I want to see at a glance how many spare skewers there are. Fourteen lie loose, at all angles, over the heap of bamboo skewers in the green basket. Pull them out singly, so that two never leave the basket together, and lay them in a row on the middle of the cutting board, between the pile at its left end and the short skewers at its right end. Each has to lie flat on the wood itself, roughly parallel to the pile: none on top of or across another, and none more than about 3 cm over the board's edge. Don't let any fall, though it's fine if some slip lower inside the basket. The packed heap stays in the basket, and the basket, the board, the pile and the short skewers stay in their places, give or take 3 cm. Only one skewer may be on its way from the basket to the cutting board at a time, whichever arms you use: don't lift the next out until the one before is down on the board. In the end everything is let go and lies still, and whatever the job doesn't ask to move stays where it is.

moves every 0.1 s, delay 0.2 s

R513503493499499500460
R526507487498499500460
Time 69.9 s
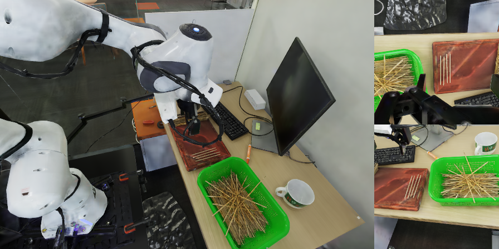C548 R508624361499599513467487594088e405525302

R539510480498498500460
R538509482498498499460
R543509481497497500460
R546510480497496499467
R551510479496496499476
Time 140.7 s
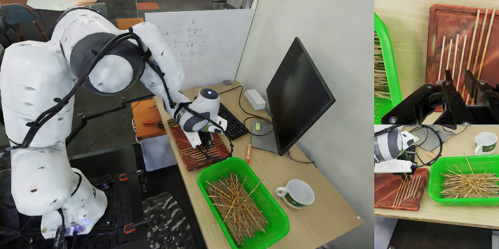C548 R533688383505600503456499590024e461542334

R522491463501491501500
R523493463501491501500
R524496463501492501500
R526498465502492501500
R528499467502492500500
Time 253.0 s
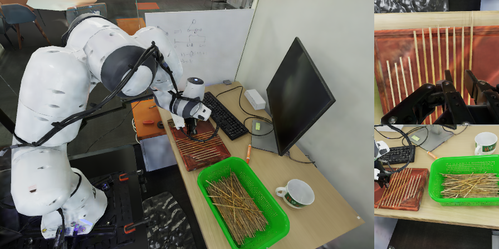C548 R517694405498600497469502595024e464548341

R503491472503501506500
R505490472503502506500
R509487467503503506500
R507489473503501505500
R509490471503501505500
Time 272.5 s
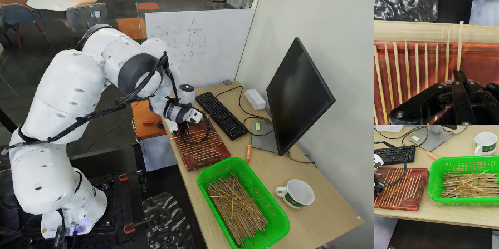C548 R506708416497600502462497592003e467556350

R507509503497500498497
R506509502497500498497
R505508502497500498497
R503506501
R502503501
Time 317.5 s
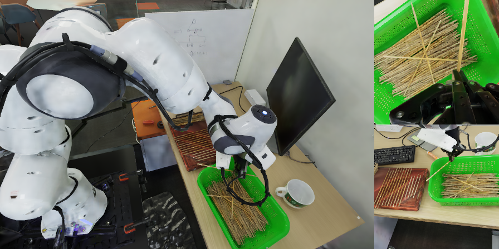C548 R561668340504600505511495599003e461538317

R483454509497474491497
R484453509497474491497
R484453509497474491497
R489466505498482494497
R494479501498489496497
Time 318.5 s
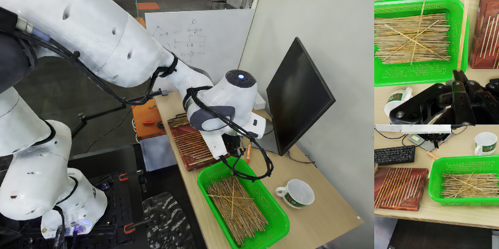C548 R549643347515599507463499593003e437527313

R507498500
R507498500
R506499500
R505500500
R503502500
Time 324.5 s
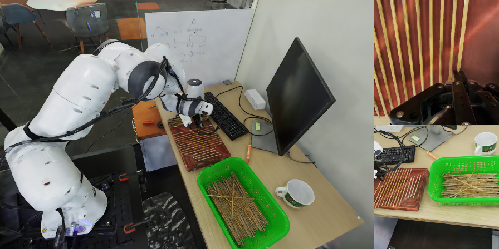C548 R530709432514599505463501593003e467568360

R502501507
R502499506
R501499506
R501499506
R500500504
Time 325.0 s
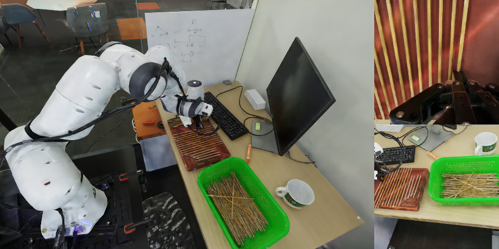C548 R530710433514599505463501593003e468569361

R499500502
hold
hold
hold
hold
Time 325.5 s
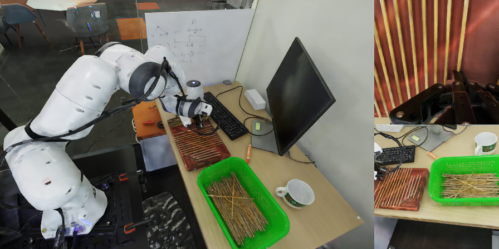C548 R530710434516599507462500593003e467570361

R499500499500500501514
R499500499500500501506
R499500499500500501505
hold
hold
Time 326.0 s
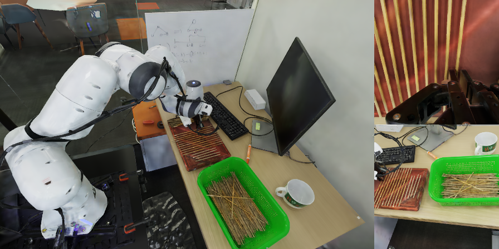C548 R530710434516598507462500593010e467570361

hold
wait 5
R498500500
hold
hold
hold
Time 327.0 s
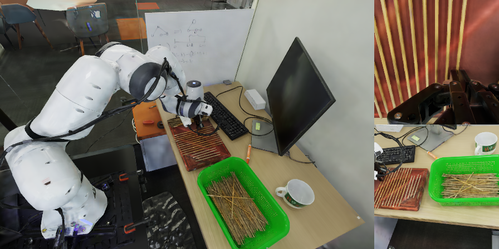C548 R530710434515599507463499593008e467569361

hold
R500477497499498500500
R501455495498496501500
R507442478496491503516
R512436461495487504516
R515446449495486504513
R514459445495487504500
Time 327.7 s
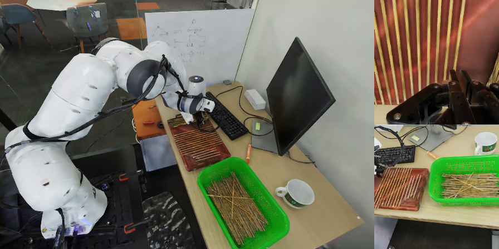C548 R532702433514599506458500591015e467565357

R510470447495487504500
R502482464496491503500
R502482468497491503500
R503481467497490503500
R507477462496489503500
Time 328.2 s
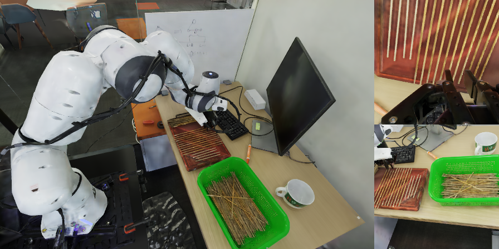C548 R539689416509600502444503583024e469555345

R506480468497492502500
R507479466497492502500
R507479464497491503500
R509477460496489503500
R507481469497492502500
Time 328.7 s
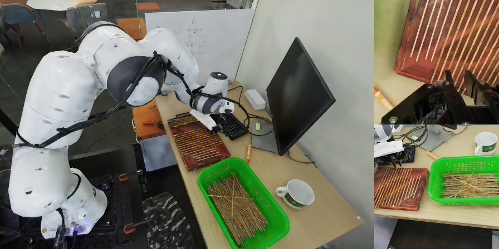C548 R543685406506600500436504577024e469551339

R508483467497492502500
R508485464497491503500
R510486459496490503500
R508488468497493502500
R510491466497492502500
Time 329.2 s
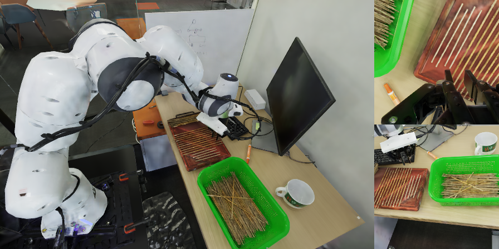C548 R547680393502600496427504568024e470548333

R510495464497491502500
R513497459496489503500
R510497468497492502500
R512501466497492501500
R514505465496491501500
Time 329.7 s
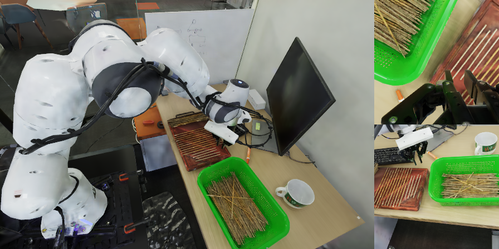C548 R552679378498600493419503558024e471547328

R517509460495489502500
R515509468496492501500
R518513466495491501500
R520516464495490501500
R523519460494488501500
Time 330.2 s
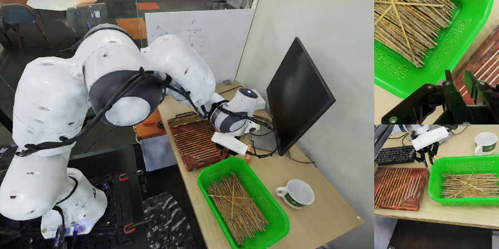C548 R556681366495599490413501549024e473548324

R521515469495491500500
R523516468495491500500
R524518467494490501500
R526519464494489501500
R523516470495491500500
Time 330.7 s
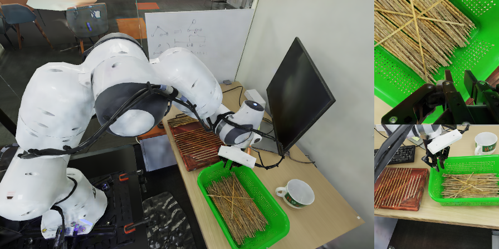C548 R559686354494599486408499539024e477551321

R521517474496493500500
R519517479496495499500
R518516482496496499500
R517515484496496498500
R517513486497496498500
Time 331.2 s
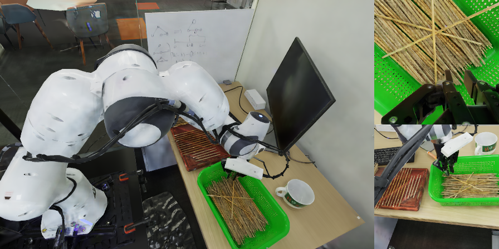C548 R563692345492598483405498531024e481555319

R517511488497497498500
R517510489497497497500
R517509489497497497500
R516509489497497497500
R516509490498497497500
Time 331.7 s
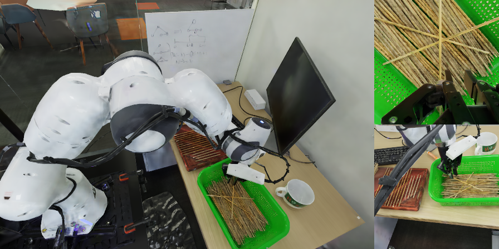C548 R564696341491598482404497528024e483558319

R516507491498498497500
R516505493498498496500
R516504495498499496500
R515503496498499496500
R515503497498499496500
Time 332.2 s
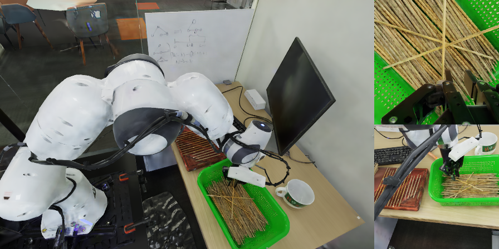C548 R564698339491598481404496527024e484559318

R514503496498499496500
R513503497498499497500
R509503499
R505502501
R502500502
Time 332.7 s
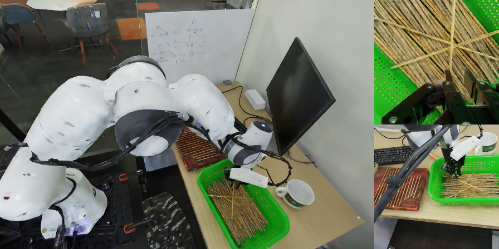C548 R567699338493598480403498525024e484560319

R500499502
R499498501
R498498500
R498499499
R498499498
